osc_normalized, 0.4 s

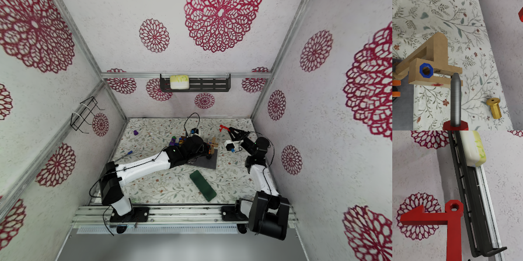R 357 -258 309, 78 62 5, 7 -17 98, 14. L 290 -129 246, 57 -62 -54, -23 -75 62, 13. Camera -118 -61 887, 64 -1 -77, -1 -100 0

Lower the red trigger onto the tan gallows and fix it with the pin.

[-0.074, 0.107, -0.071, -0.149, -0.087, 0.135, 1.00, 0.000, 0.000, 0.000, 0.000, 0.000, 0.000, 1.00]
